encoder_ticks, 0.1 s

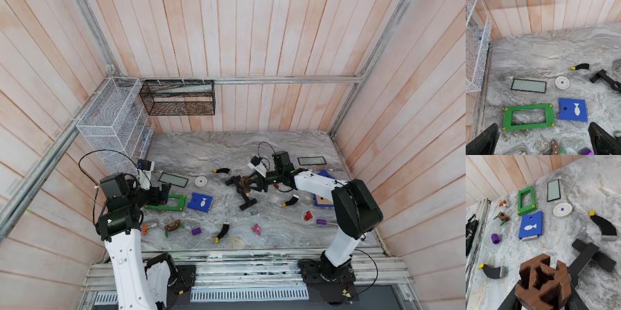R joints 24 101 60 -4 -51 -18, 332 -12 129, 8 89 -45, 92 -24 -32, 40. L joints 23 46 60 -53 27 21, 248 327 275, 81 -14 -58, -18 -98 -1, 92. Camera -117 59 880, 63 -1 -78, -2 -100 0
2325,3202,2735,1999,1470,1845,40,2315,2576,2725,1449,2355,2285,92

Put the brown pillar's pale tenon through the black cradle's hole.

2321,3242,2727,2179,1402,1759,26,2315,2576,2725,1449,2355,2285,92
